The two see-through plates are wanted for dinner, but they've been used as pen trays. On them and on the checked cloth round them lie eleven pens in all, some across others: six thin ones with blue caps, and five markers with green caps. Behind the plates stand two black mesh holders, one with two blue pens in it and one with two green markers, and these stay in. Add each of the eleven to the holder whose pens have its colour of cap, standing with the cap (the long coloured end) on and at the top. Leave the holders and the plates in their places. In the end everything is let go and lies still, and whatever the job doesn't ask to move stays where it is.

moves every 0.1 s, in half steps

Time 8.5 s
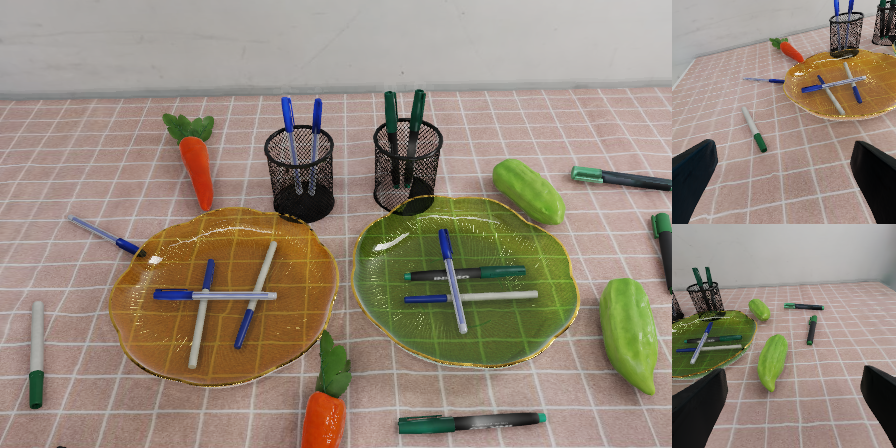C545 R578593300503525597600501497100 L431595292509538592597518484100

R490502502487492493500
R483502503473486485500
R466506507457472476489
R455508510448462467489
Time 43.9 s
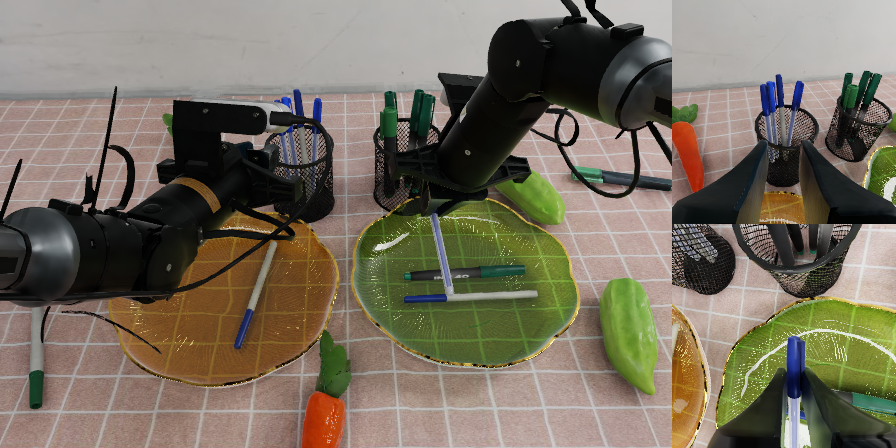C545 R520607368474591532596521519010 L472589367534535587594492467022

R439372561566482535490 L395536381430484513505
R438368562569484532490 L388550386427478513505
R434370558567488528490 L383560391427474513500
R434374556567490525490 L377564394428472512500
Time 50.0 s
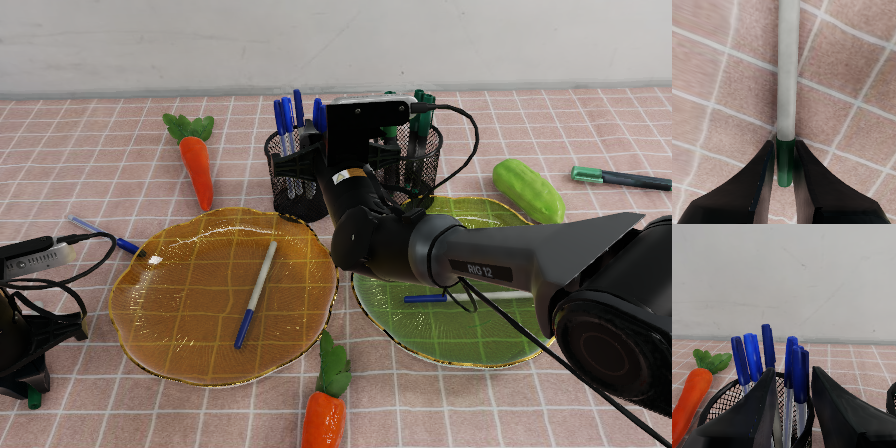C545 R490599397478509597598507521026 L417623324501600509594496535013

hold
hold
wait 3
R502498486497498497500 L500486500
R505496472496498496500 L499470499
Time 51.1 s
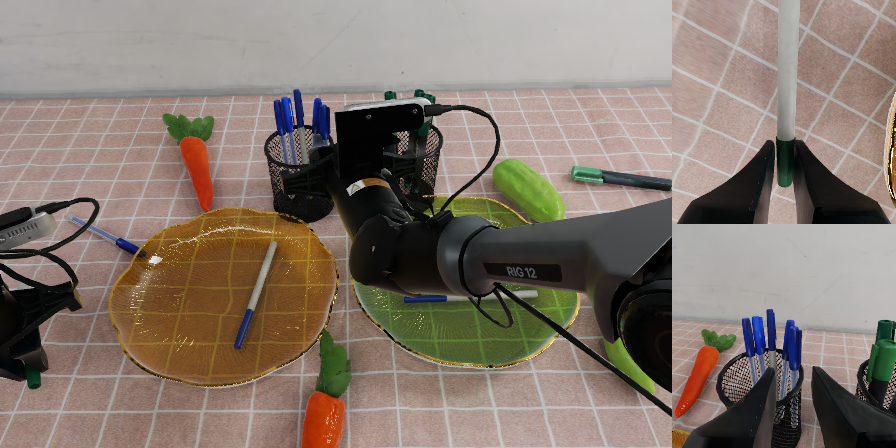C545 R494597386476518595597501525026 L421612325506598517587486548013

R549478439479476469500 L584388571544438459490
R567490456478472460500 L598384582544442454490
R593502475475470451500 L606382589541448451490
R610508483475472448500 L610384590537454450490
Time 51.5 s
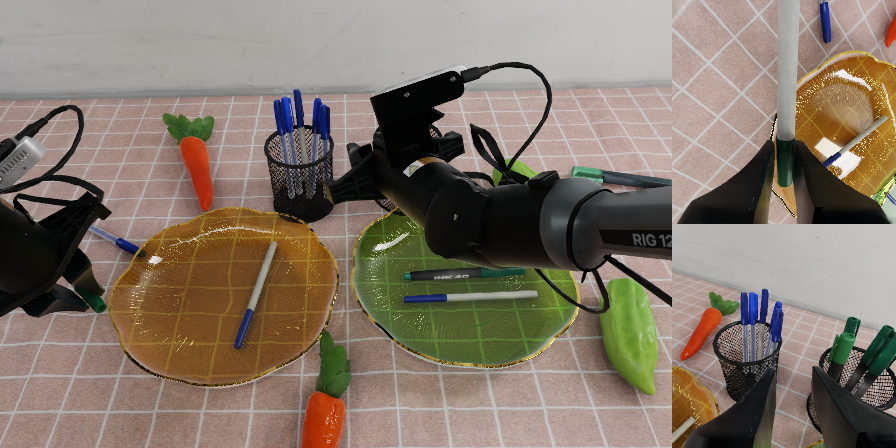C545 R503594379468533589592488537026 L434600334519591536565461565013

R616516494475474448500 L614386592531460447490
R618520504475478451500 L614386592525464444490
R618524512476482455505 L616392593520466441490
R615520518478484457505 L617398592515468440490
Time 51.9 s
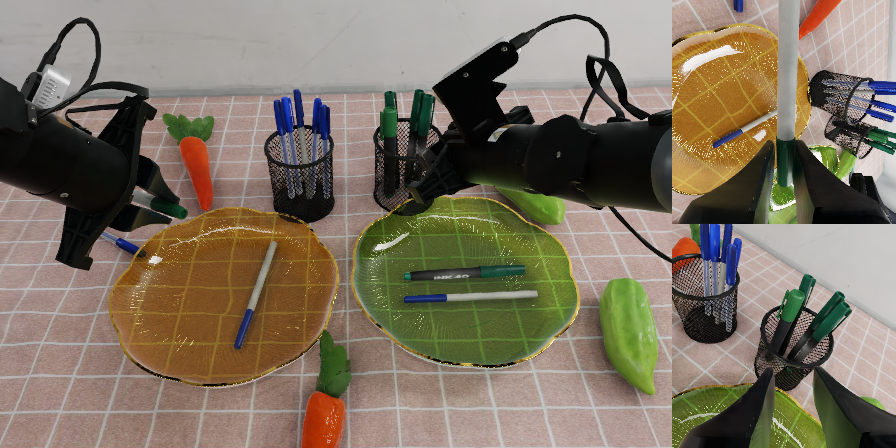C545 R525598381470555578579469553029 L455585349536577553531437571013

R614514525481484459500 L618400590511470439490
R614514528481484459500 L620402589508470439490
R614522531478484460500 L620402589503472436490
R614534531475484460500 L621404587500472434490
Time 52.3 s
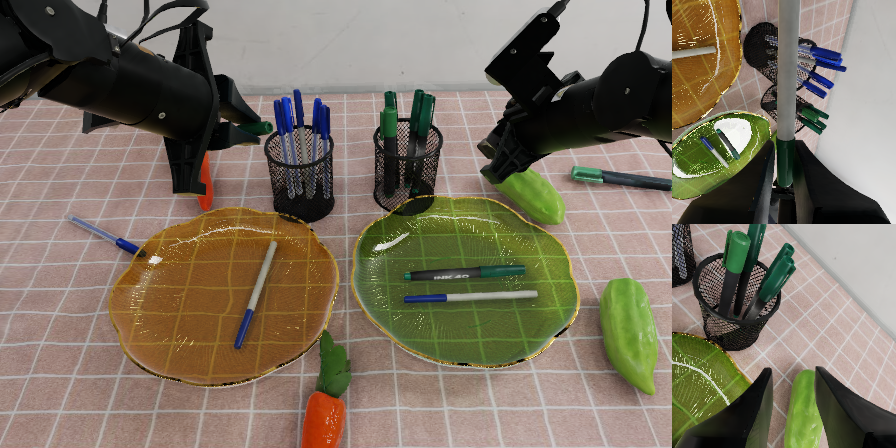C545 R543599387477568570567459562030 L474574363550563560497432573013

R615540532474484461500 L621408587495472429490
R615540532474484461500 L624410587492474427490
R615542532471482458500 L623414586488474423490
R617544531469480454500 L621418584484474418490
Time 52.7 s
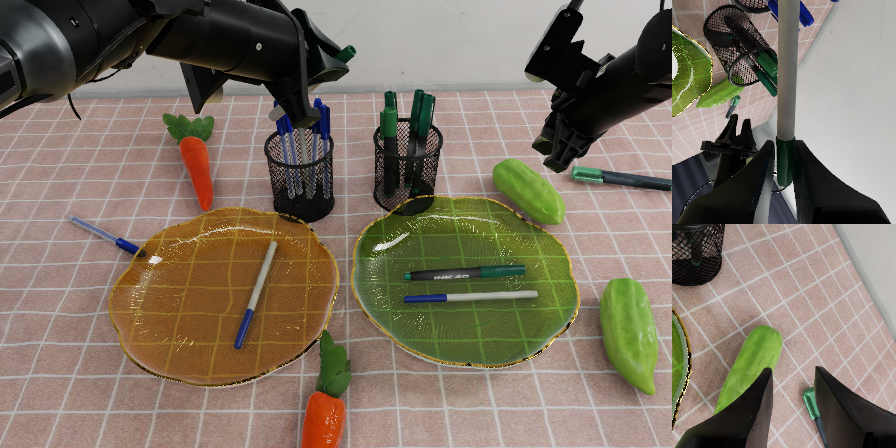C545 R561604394486580558550455574030 L495567378562546564461447575013

R608546525469480454500 L611430578477476417490
R601548519469480457500 L602440569472478416490
R582542509472482463500 L581454554471480426490
R568538504474484467500 L562462542471482434490
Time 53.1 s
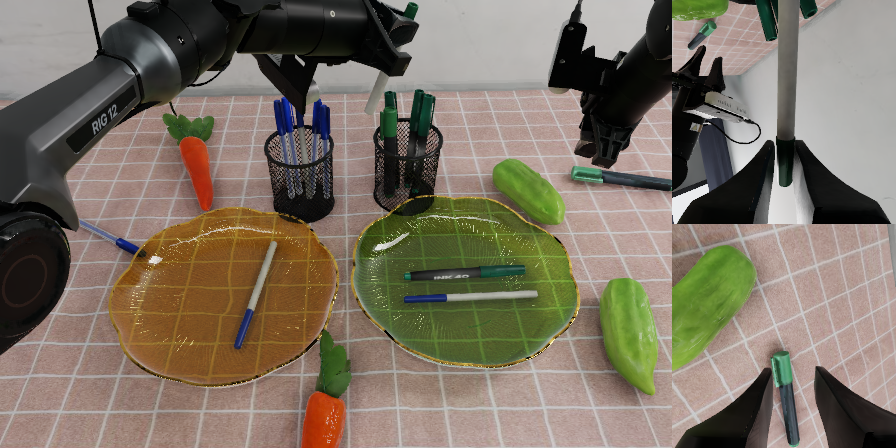C545 R576611400499589546530456585030 L512565389569530566436482575013

R549528497480488475500 L540464527477486451490
R537522493483492481500 L525464518483490462490
R525514491488498489500 L512460508495494476490
R518508490491500495500 L504458501502496486490
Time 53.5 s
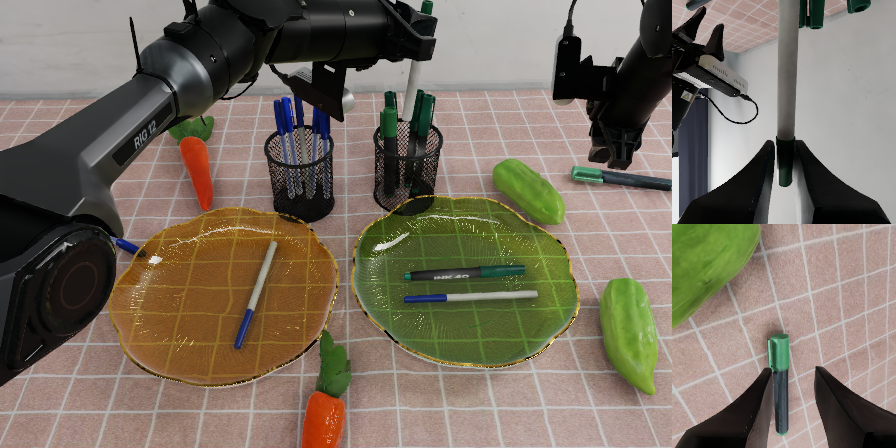C545 R580614400505592540521460589030 L516567393570526566431503572013

R512504490494502497500 L501458499505496491490
R511504491 L500460497507498496490
R511504491 L500460497507498496490
R511504491 L500462497507498496490
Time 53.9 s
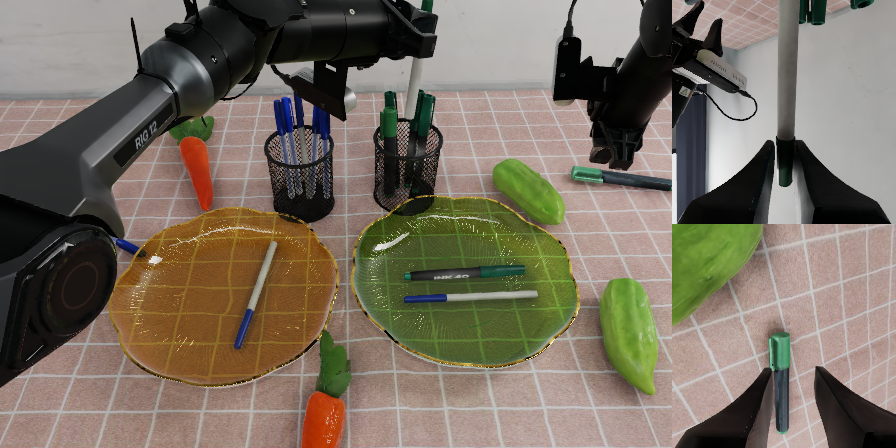C545 R580614400506592539520460590030 L516566393570525567430504572013

R510504493 L500462497507498496490
R508502494 L500468497506500497490
R506502497 L500476497
R501500499 L499490499
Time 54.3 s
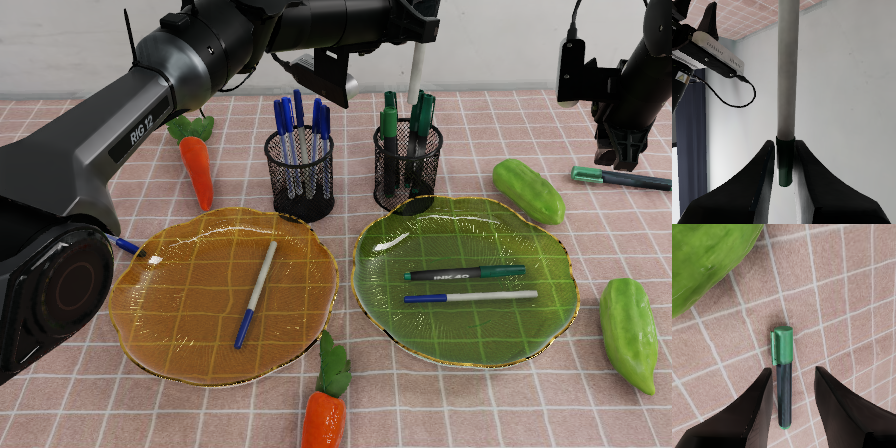C545 R582614399507592538521461590030 L516561393570522568430503571013

hold
L500504500
L500506500
L500506500
L500506500
L500506500
L500504500
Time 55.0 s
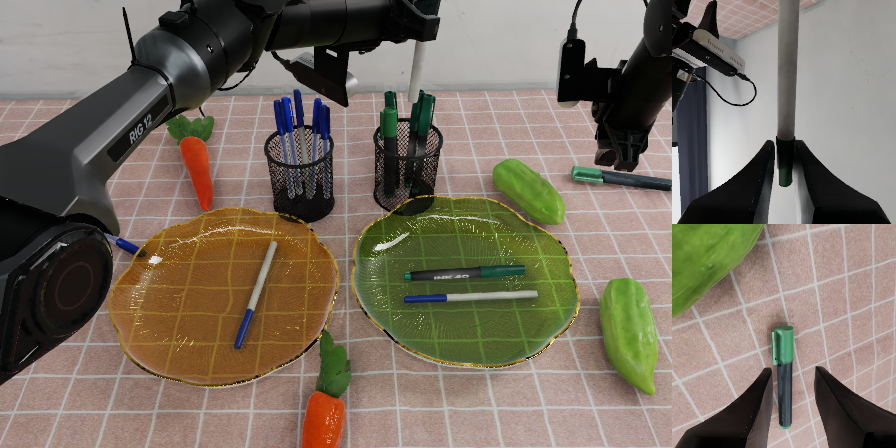C545 R582614399507592538521462590030 L517561392570522568430502572013

hold
hold
hold
R503516503 L501518501496492499490
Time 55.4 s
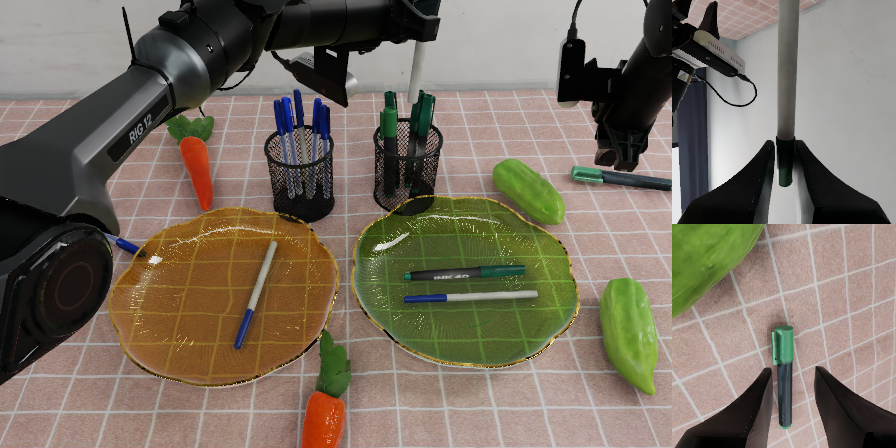C545 R582614399507592538521462590030 L517561392570522568430502572013

R509530503497498500500 L504534501493484499490
R509540508 L506550503490478499490
R507544513 L510552501491474497490
R506540517 L510554501494472497490
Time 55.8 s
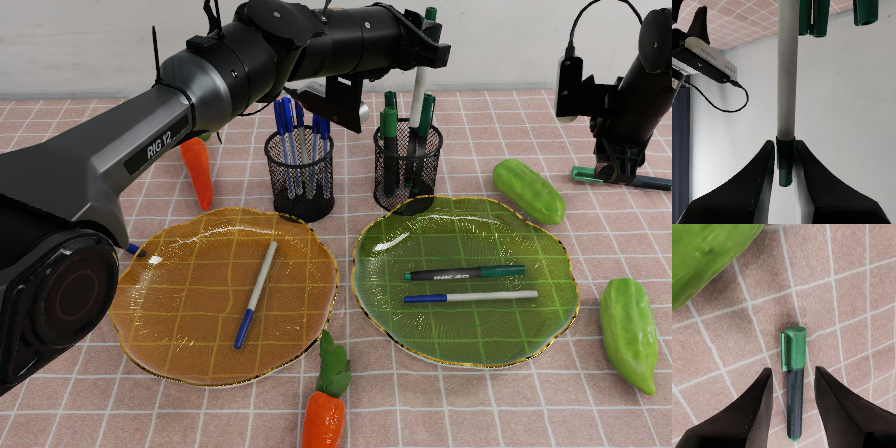C545 R583621399507594535521465591030 L518570392563526574423505564013

R502534518503498500500 L507554501496468499490
R500530517 L504556501497468500490
R502526516 L504558501499468501490
R502516516 L503556503500468503490
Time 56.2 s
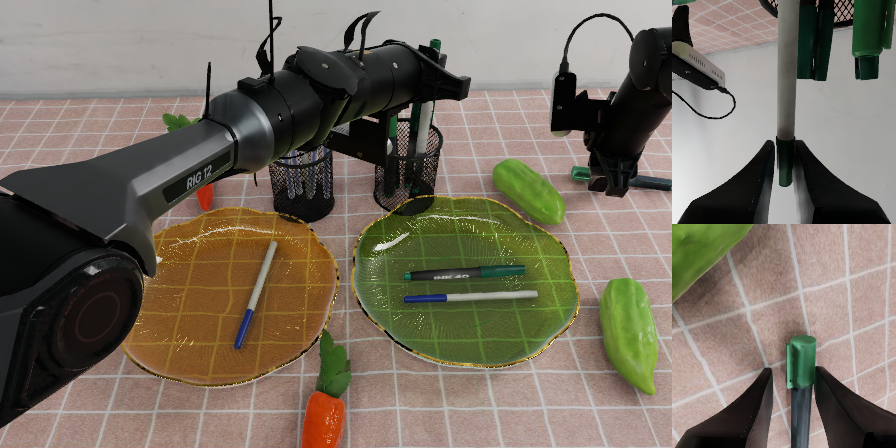C545 R583626400507594534521465591030 L521578392550527583414504551013

R502510516 L503560503502470504490
R502508513 L501568501500470506490
R500506511 L500568500500472506490
R502502510 L497550500500480506490
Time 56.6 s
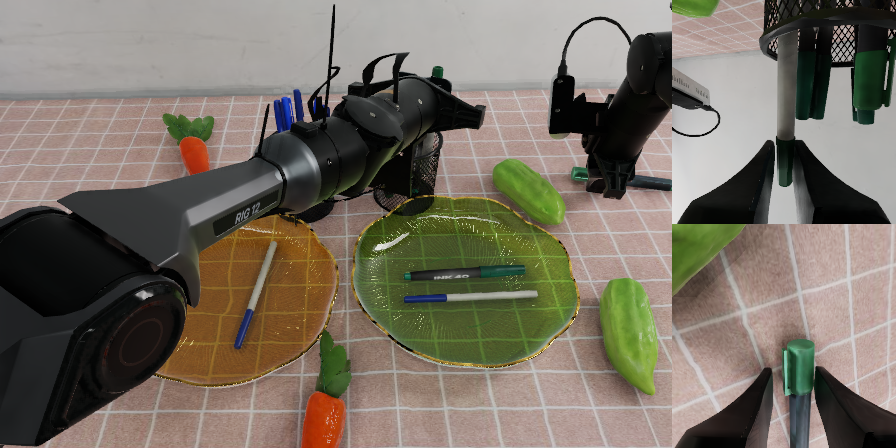C545 R583627400507594534521465591030 L522586392538526589408502539013

R502502510503500500492 L497544500502482504490
R502502510503500500492 L496540502503482506490
R502502507501500501485 L497540500503482506490
R501502501500498500486 L499536499502486504490
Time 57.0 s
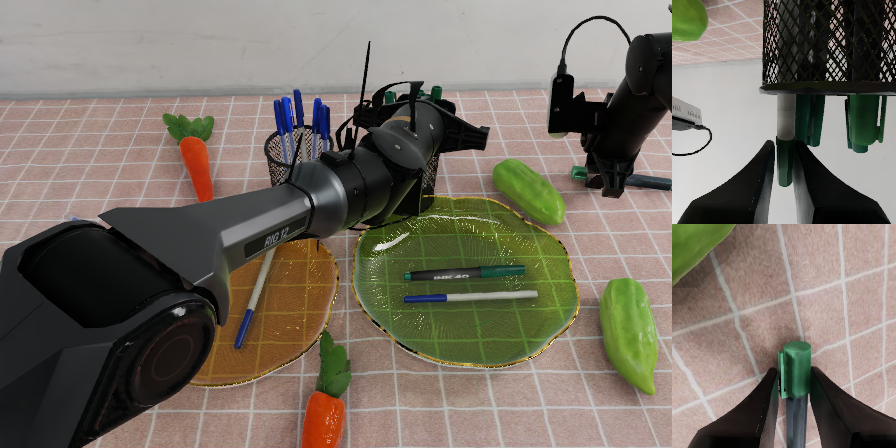C545 R583627401507593536521464591022 L523593391529526592405498530013

R501502501500498500487 L499526499501488501490
R500502500500500500492 L497516500501490501490
R500502500500500500492 L499512501504490501490
R500502500500500500492 L499514501504490501490
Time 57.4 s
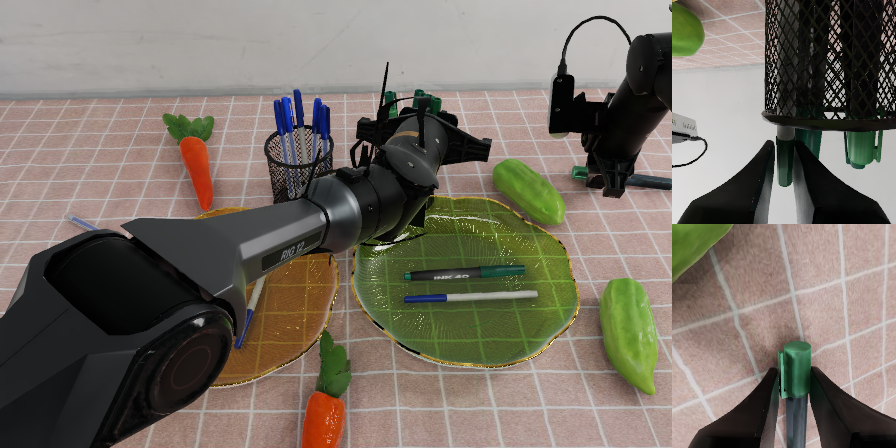C545 R583627401507593536521464591022 L523596391524526594403497526013

L500516500504488501490
L499512499503492503490
L499504499501494501514
L497500500501496501512
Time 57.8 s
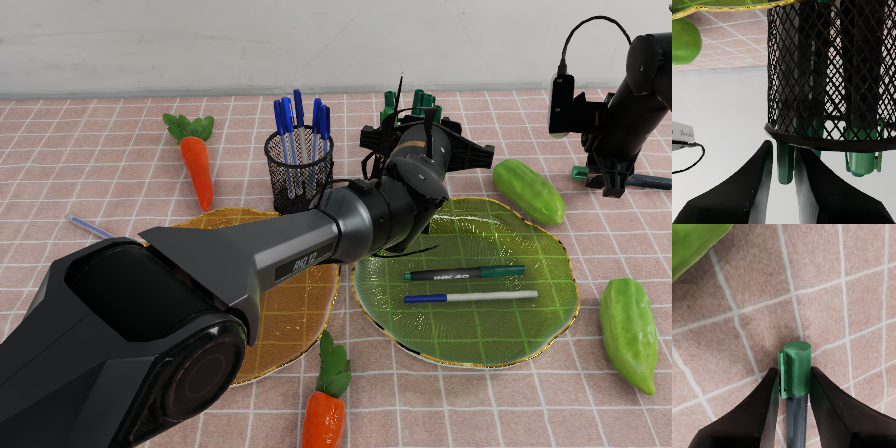C545 R583627401507593536521464591022 L524598391521525594403497523020

L496500502501496501508
hold
L497504500
hold
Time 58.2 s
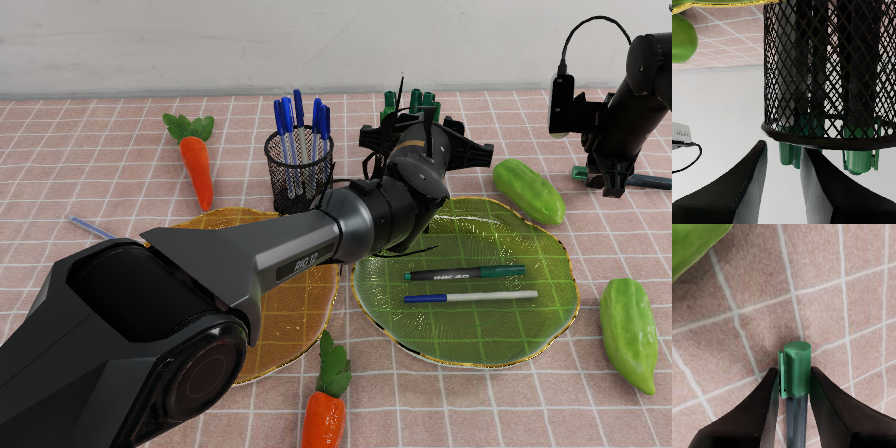C545 R583627401507593536521464591022 L523598391520524595402496522024

hold
hold
hold
hold
R500492497 L495496479497502503500
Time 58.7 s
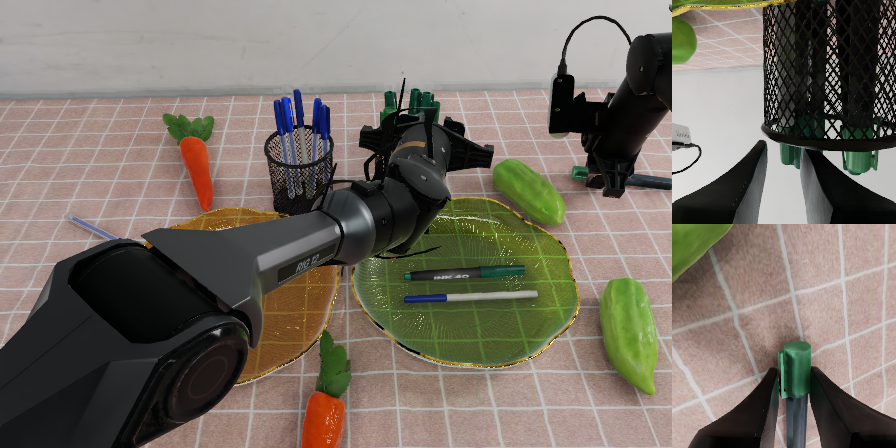C545 R583627401507593536521464591022 L523598391520525595402496521024

R500486492497500500490 L489492459493502504500
R497466492501502501490 L481484424490508513500
R494444492506504503490 L476474403489514517500
R484418491513512507490 L471478409495526534500
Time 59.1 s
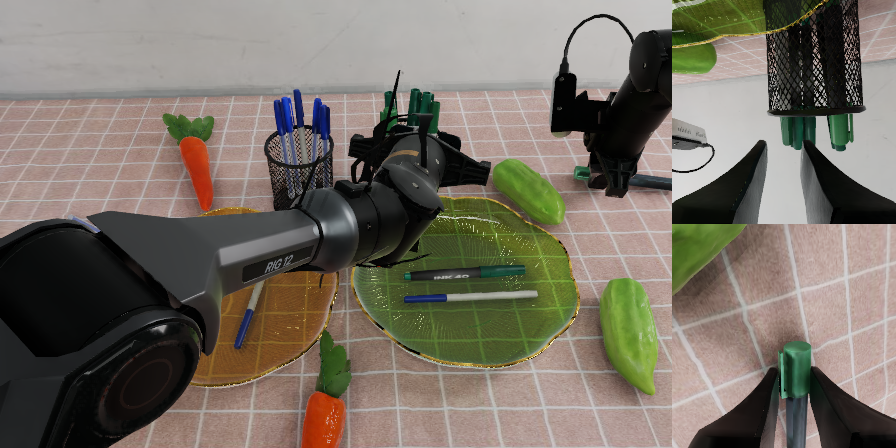C545 R583625400507594535522465591022 L520595380522531593404490526024

R473396494520518511490 L471484426500538550500
R452386498530520518490 L470500441506548564500
R434384503539522520490 L463510449508554571500
R418388505543518524490 L453516453509556572500
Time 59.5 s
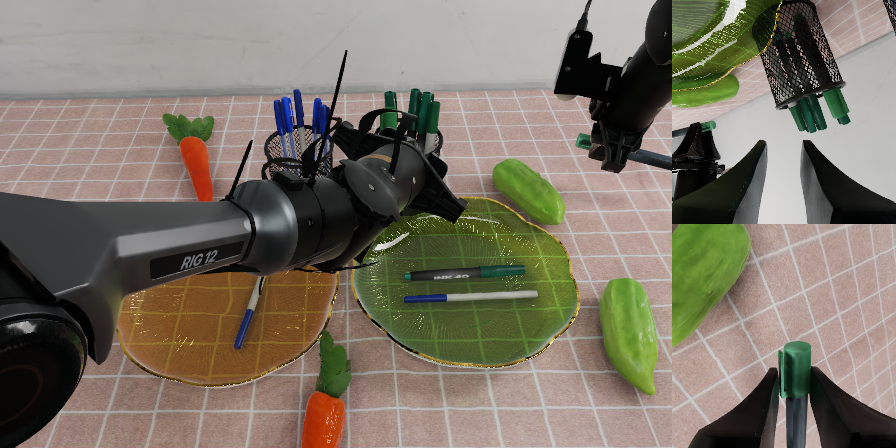C545 R578610398505588547535455582022 L514593370534538586422460548024

R411390507543516527490 L449518455509556572500
R408394504542514529490 L446522452509556572500
R410396502542512531490 L442526451510558573500
R405398501540510533490 L438532449510560573500
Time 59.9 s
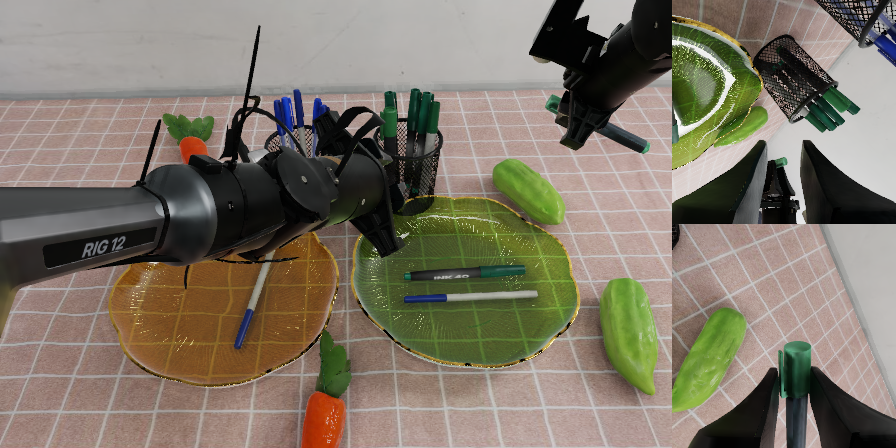C545 R564597398498577564549445568022 L505594363543548576461434564024

R404400500540508533490 L435534449509560572500
R402400498539506537490 L432536449508560571500
R401400497538504539490 L429538450508560571500
R401402497536502540490 L428540451505562571500
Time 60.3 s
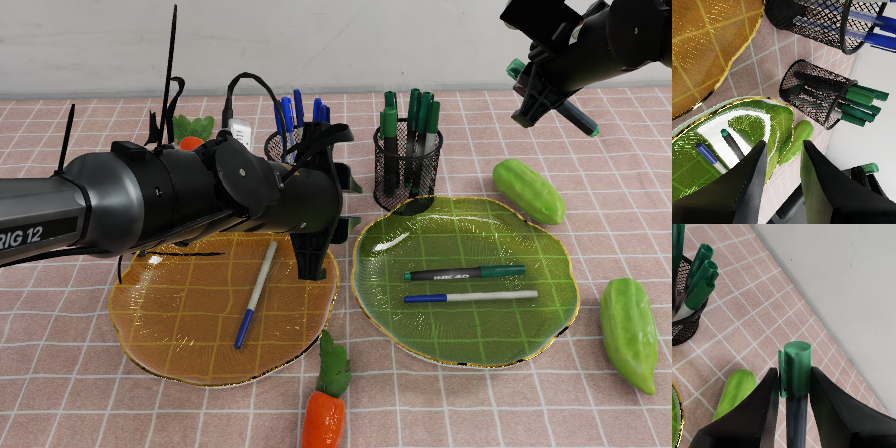C545 R549585398488563577561444556022 L495598357546561564510424565024

R399402496537500543490 L425540451505562571500
R395408494535500547490 L425540451503564569500
R395410494535498550490 L425540451502564568500
R395414491533498556490 L429540452499566565505
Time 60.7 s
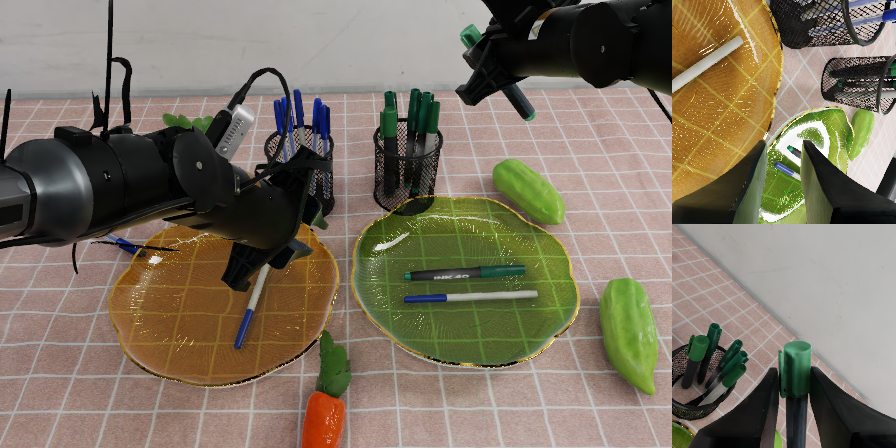C545 R533575398475544586574451546022 L485602352542575550557435550025

R395416489533496559490 L431540454496566565505
R406424488527496559490 L434536456495566564500
R419430489524496556490 L437530462496566562500
R436446492520496549490 L441522469495568561500
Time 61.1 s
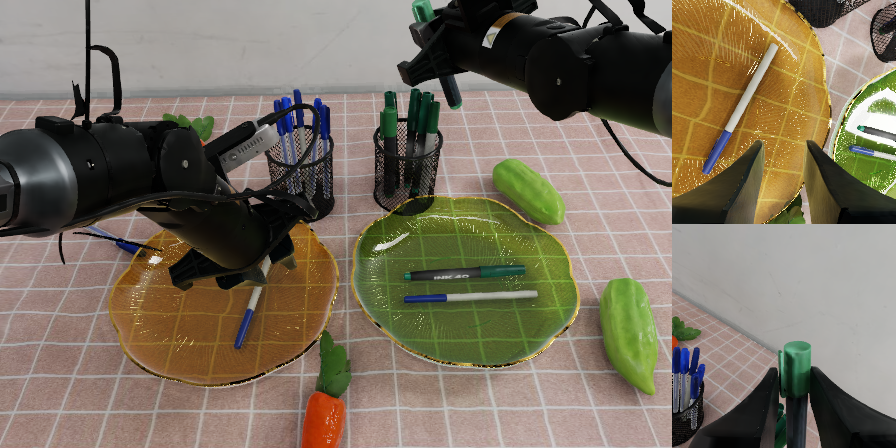C545 R518567396464524590586471542022 L476606346531588535589460522029

R450462494517494541490 L446522473493568560500
R462478497511496529490 L453520477491562553500
R470486497508496524490 L460520478490556548500
R480486498506496514490 L470516482491542536500
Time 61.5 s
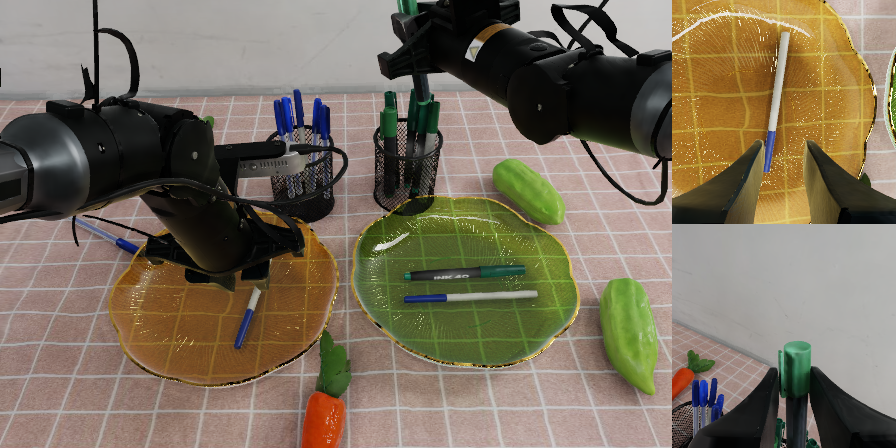C545 R514565396461514591590483541022 L470608344516596524598486490029

R484484496506498508490 L478512485492532528500
R486484498504498504490 L484510488495518517500
R489484497 L488508492496508510500
R489484497 L490506493496502507500
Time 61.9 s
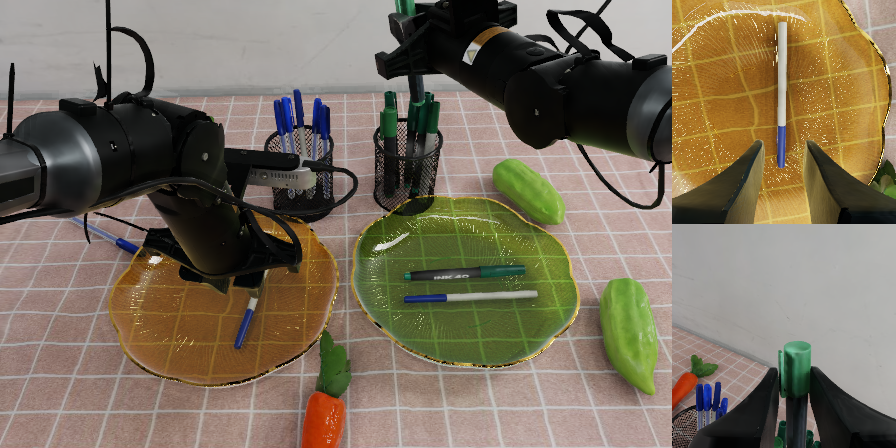C545 R513565396461513591590484541022 L469608343511597522598493480029

R489484497 L493506493496502504500
R490484499 L493506493
R494486500 L493506493
R499488501 L493506493
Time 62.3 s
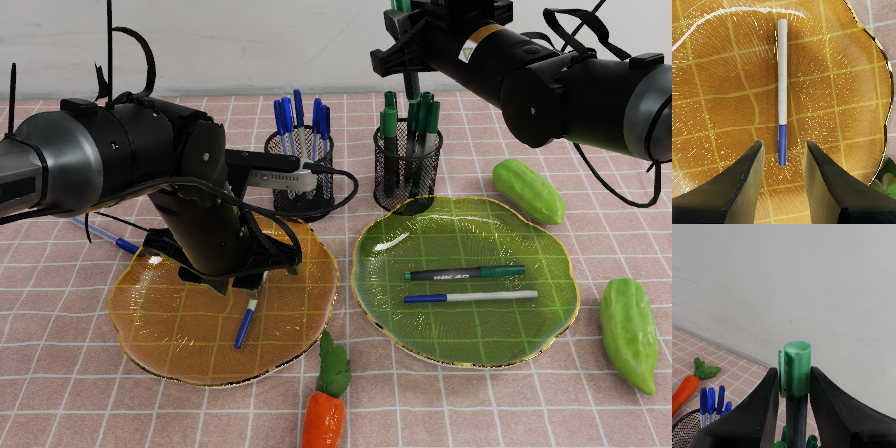C545 R512564396460512591590484542022 L469608343510597521598494479029

R500494500 L493504496
L494504497
L496502499
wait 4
R499530499 L500518500499498501500
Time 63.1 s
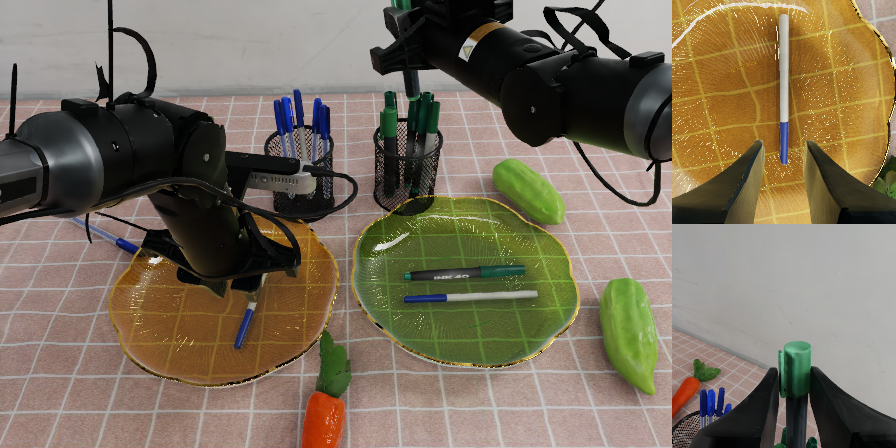C545 R512563396460511591590484542022 L469609343510598520598495479029

R500560497 L500534500
R500564497 L501534501
R498580496497498497490 L502532504
R498586496 L503530506
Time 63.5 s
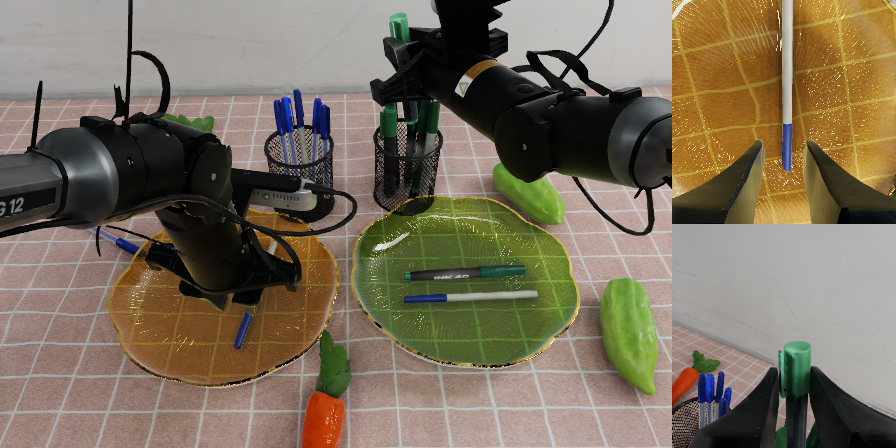C545 R512573395460510591590485542022 L468614342508598518598496478029

R498586496499496499490 L504530504
R500590494 L504530504
R498582493 L504526504
R498572493 L504522504
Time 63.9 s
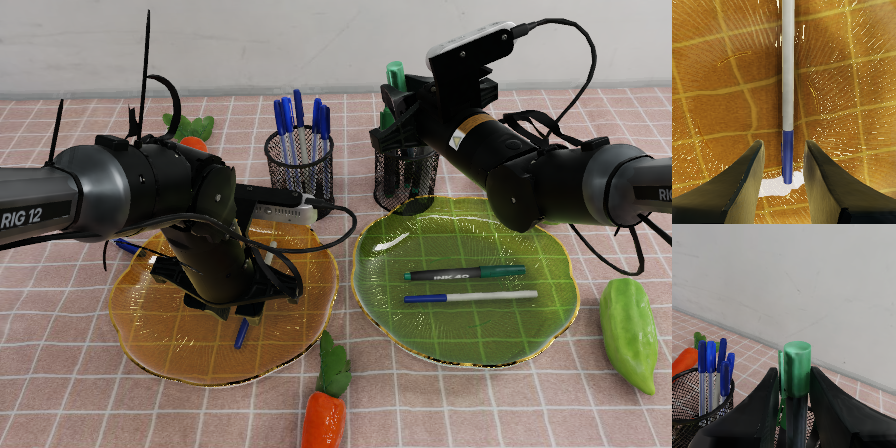C545 R512586394458511590589485543022 L468619342508598518598496479029

R498552496 L504516504
R498544496 L503512503
R500538494499498499490 L503510503
R501538496 L503508503
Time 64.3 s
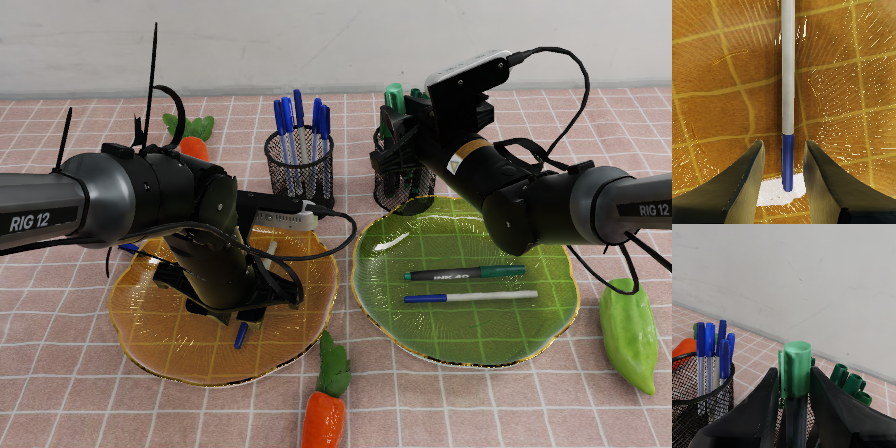C545 R512592394458510590589485543022 L468621342508598518598496478029

R501536496 L503506503
R498532496 L503506503
R498528496 L503506503
R498526496 L503504503504498498492
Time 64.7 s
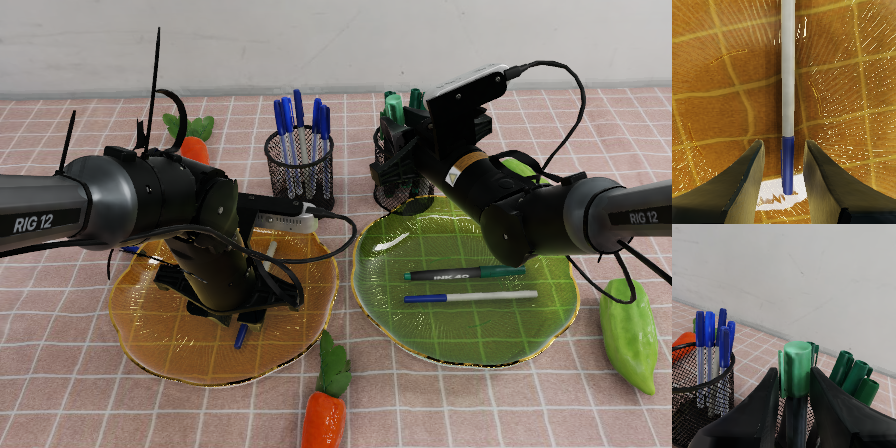C545 R512595394458511590589485543022 L468622343508598519598496478027

R500528494499498499490 L503502503504498498492
R500528494 L504502501503498500494
R500524494499498499518 L504500501501498499487
R498518496497498500518 L504498501501498499488
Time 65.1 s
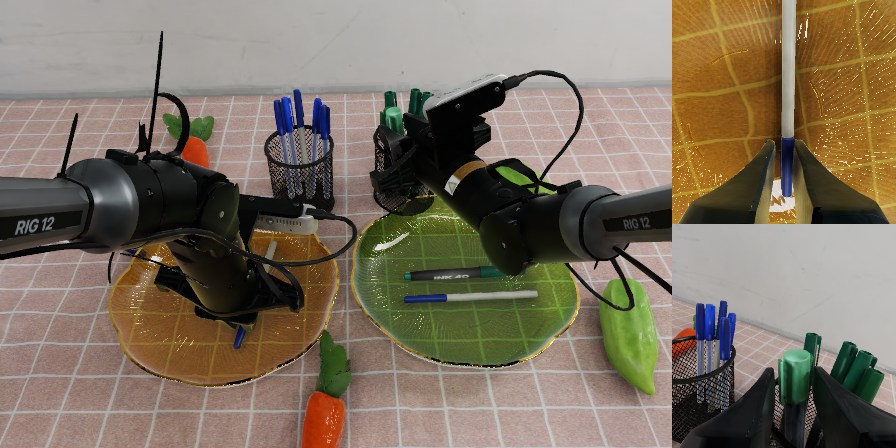C545 R512597394458510590589485543032 L468622343508598519598496479011

R498514496497498500512 L504500501501498499492
R500514497 L503500500501498499493
R500514497 L500500500501500499493
R500514497 L500500500500500500495
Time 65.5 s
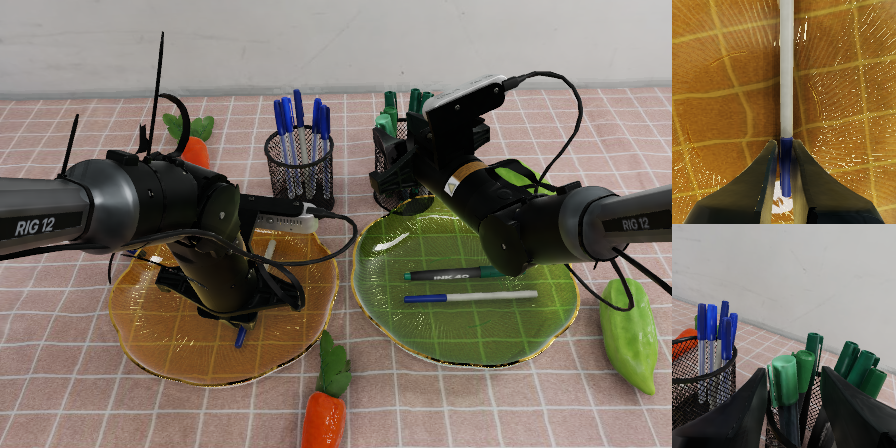C545 R511597394457510590589485544039 L469622343508598520598496480009

R501512496
R503510497
R501506499
hold
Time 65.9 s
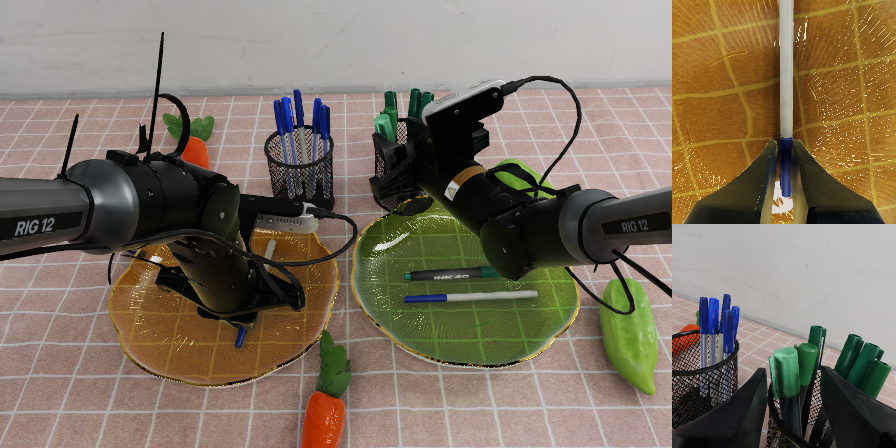C545 R511599393457511589588485545039 L469622343508598520598496480009

hold
hold
R509496484499500499500 L500484500
R518494467494500497500 L499470499
R531484444486502500500 L499448501504514507492
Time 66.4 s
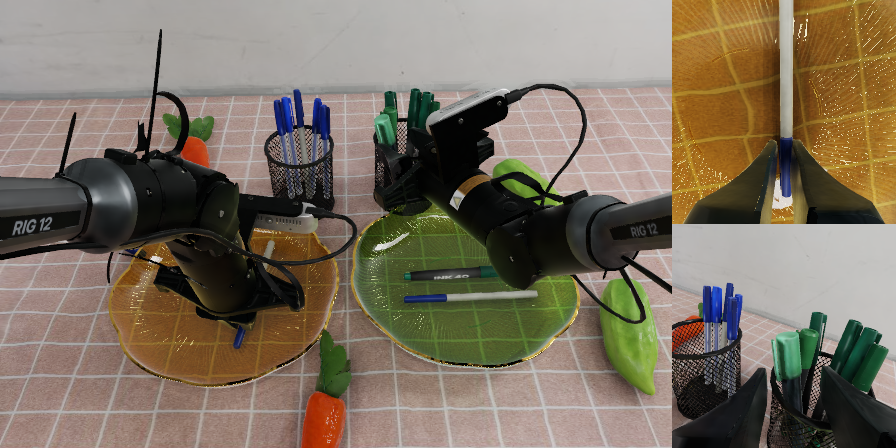C545 R513601389457515589588486545039 L468621342508598519598496480009

R539472430482504505500 L502428510513528512492
R541472434468510516500 L505424524522552523492
R537482444458514524500 L505430530528566532492
R534494455447520533500 L505430538531574537492
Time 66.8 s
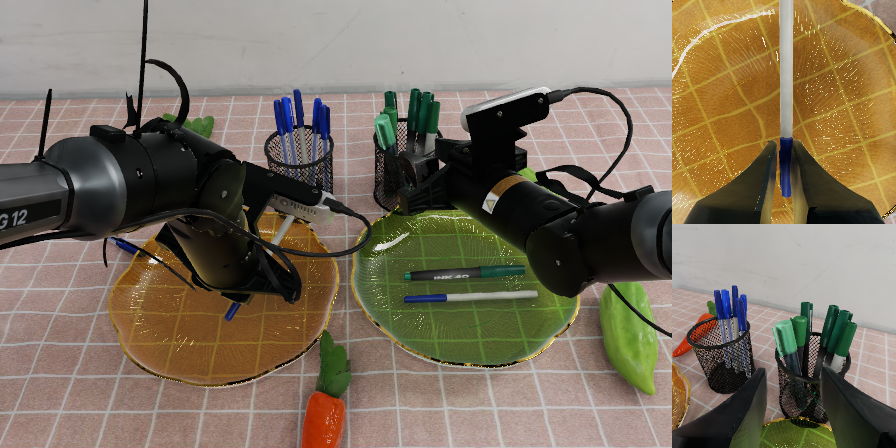C545 R519597379459526587591501542039 L469611345502596528588511454009

R533502462440526540500 L504426545534576540492
R533510465436530541500 L509416555537574543492
R533516465436532541500 L510410562539574543492
R535518469437536540500 L513402568539570546492
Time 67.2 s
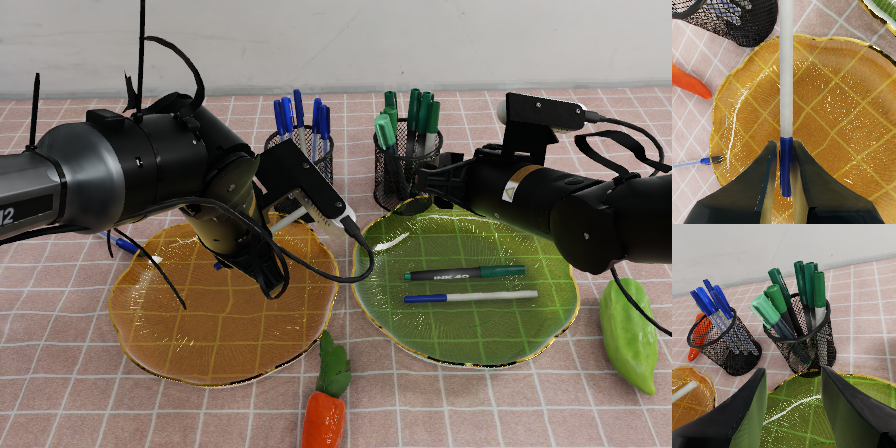C545 R524600372466548581593532520039 L471601351496590544556539427009

R533514474439540538500 L513398570539568548492
R531514477442542538500 L515394572540566551492
R531514477442544538500 L513392573540564554492
R528516477442546536496 L513392573541560558492
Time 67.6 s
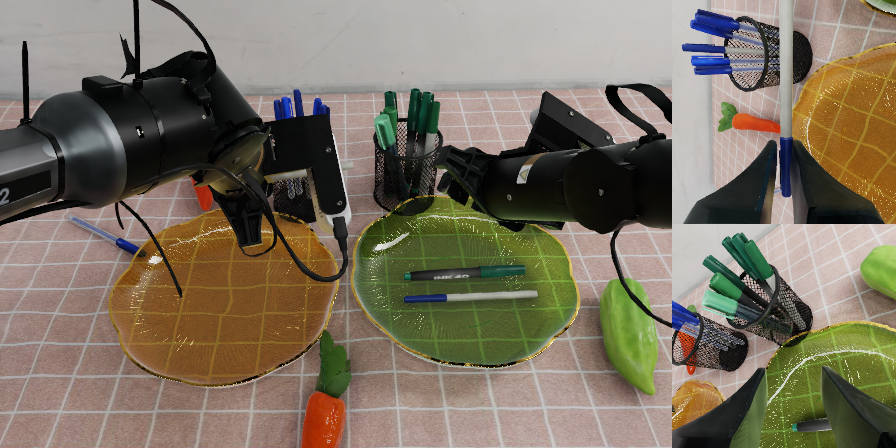C545 R529604368473567569584552483038 L473587362492577563512563424009

R528514477443548534500 L515394575541556561492
R528516477444548530500 L515400575538552564492
R528522477444548527500 L515404575537550568492
R528528477443550526500 L513410570533546573492
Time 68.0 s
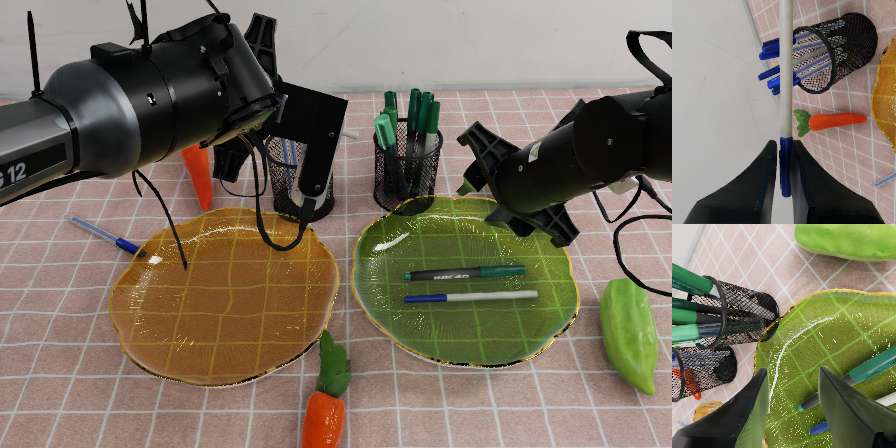C545 R534606365478581554565554446036 L475574373490560580465573441009

R525530477440552526500 L512414569533544576492
R523530475440554523500 L509424566530538578492
R519528474440554520500 L507430562529536580492
R518526473441554519500 L504440556526532583492
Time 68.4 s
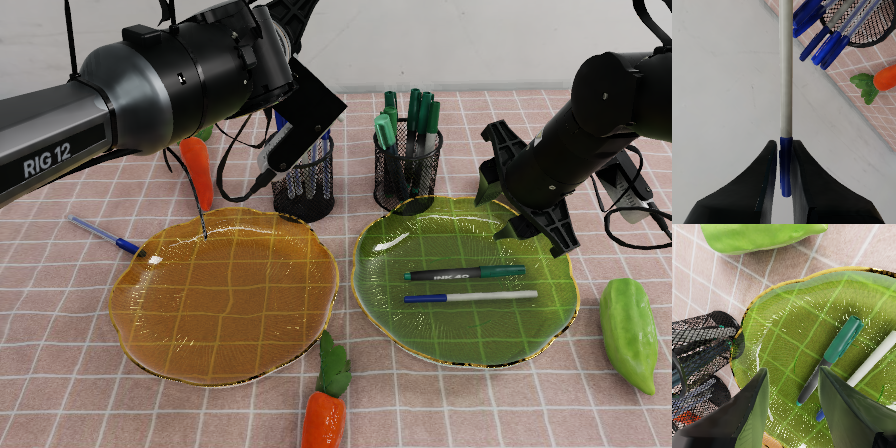C545 R538611363481592534537538415036 L478565383489542590425556465009

R516522474441554516500 L503448552525530584492
R512518476447550513500 L500460544520526577492
R509514476451544511500 L497470535517522569492
R505510477462532508500 L495478526511514552492
